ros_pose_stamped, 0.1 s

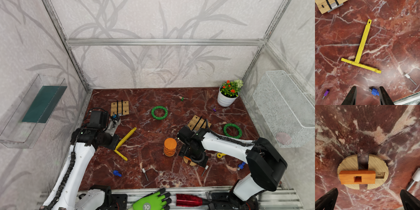R 185 -127 36, -2 -2 -100, -48 -88 3, 93. L 234 263 181, 40 -15 -90, -35 -94 0, 33. Camera -124 66 885, 63 -1 -78, -1 -100 1
right_pose: {position: {x: 0.1845, y: -0.1267, z: 0.0360}, orientation: {x: 0.968, y: -0.249, z: -0.004, w: 0.014}}
right_gripper: {position: 0.0930}
left_pose: {position: {x: 0.2338, y: 0.2630, z: 0.1806}, orientation: {x: 0.960, y: -0.174, z: 0.215, w: 0.038}}
left_gripper: {position: 0.0330}

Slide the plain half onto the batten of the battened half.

right_pose: {position: {x: 0.1861, y: -0.1195, z: 0.0236}, orientation: {x: 0.965, y: -0.261, z: 0.002, w: -0.002}}
left_pose: {position: {x: 0.2338, y: 0.2630, z: 0.1806}, orientation: {x: 0.961, y: -0.173, z: 0.214, w: 0.039}}
left_gripper: {position: 0.0337}
